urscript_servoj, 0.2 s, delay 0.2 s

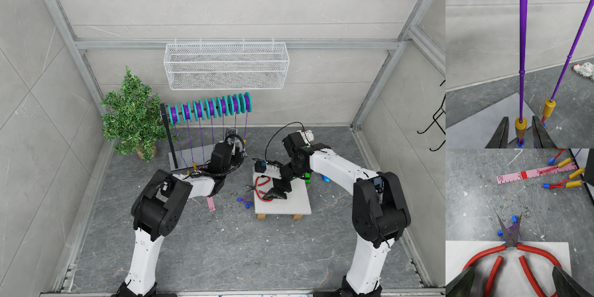R joints 18 110 81 -47 -36 -67, 356 -85 102, 0 62 -79, 100 -1 -1, 84. L joints -32 122 73 35 -12 -3, 524 20 137, 91 -33 -26, -34 -94 0, 28. Camera -120 71 895, 64 -1 -77, -1 -100 0
servoj([0.3147, 1.9277, 1.4177, -0.8175, -0.6244, -1.1637]) # right
rq_move(29) # right
servoj([-0.5545, 2.1370, 1.2659, 0.6036, -0.2008, -0.0559]) # left
rq_move(180) # left

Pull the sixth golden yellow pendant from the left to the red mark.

rq_move(27) # right
servoj([-0.5545, 2.1370, 1.2659, 0.6025, -0.2006, -0.0569]) # left
rq_move(216) # left
